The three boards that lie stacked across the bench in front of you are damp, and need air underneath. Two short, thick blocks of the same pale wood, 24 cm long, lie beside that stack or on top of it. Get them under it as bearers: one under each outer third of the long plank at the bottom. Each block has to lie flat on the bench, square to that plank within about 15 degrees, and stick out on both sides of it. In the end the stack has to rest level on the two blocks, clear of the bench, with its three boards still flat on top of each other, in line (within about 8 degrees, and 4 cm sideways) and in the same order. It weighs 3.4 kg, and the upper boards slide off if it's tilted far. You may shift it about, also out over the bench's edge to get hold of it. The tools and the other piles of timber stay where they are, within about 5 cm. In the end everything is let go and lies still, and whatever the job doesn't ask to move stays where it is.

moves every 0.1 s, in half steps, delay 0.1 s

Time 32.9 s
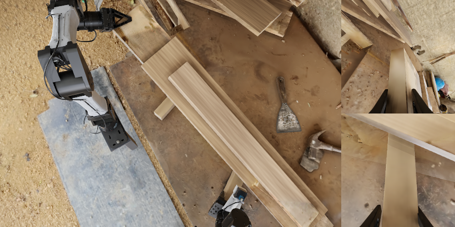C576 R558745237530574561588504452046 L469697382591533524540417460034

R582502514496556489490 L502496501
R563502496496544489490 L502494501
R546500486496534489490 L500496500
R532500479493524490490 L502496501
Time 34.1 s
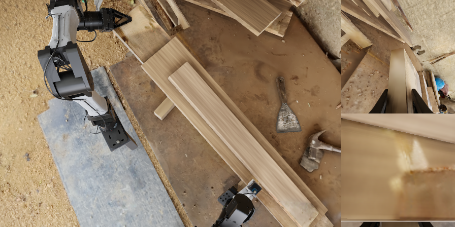C576 R569745240547573549573500431046 L469697382591533524540417460034

L502496501
L502496501
L502496501
L502494501
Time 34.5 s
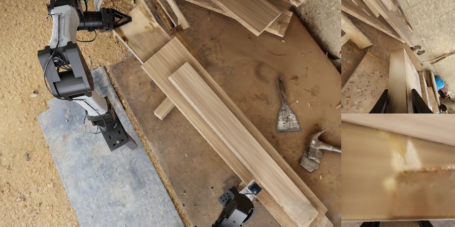C576 R569745240548573548572499430046 L469697382591533524540417460034

R499504502 L502496501
R499510502 L502496501
R499508502502498501529 L503494499
R499508502502498501529 L502494501
R498508499502498501526 L500496500
R493518490496498505500 L502494501
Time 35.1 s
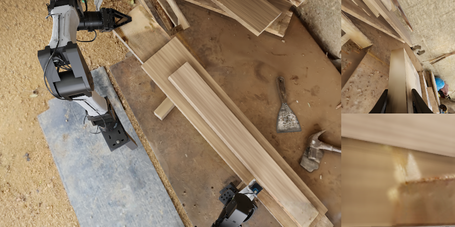C576 R570743242550570551572500430073 L469697382591533524540417460034

R490524484491498505500 L503496499
R489528482490498507500 L502494501
R489528482490498507500 L500496500
R475502469490498507500 L502496501
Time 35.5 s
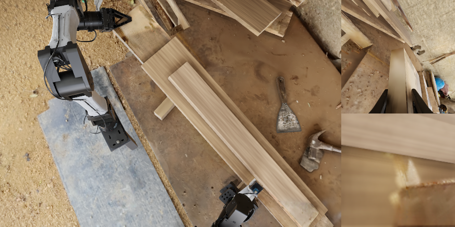C576 R570743242550569552572500430073 L469697382591533524540417460034

R461474460493498506500 L503494499
R452446451496498505521 L500494500
R447434449497500503521 L500496500
R440436435494502504512 L492518494499500497490
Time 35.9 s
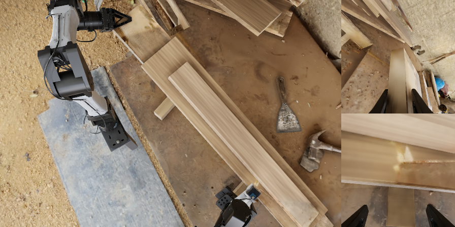C576 R566737237549570553573500432088 L469697382591533524540417460034

R433442421489504506500 L482540487496498494490
R429436412486504507500 L473564483494498493490
R429432410486506507500 L470582479493498490490
R453454430486506507500 L475586486493498490490
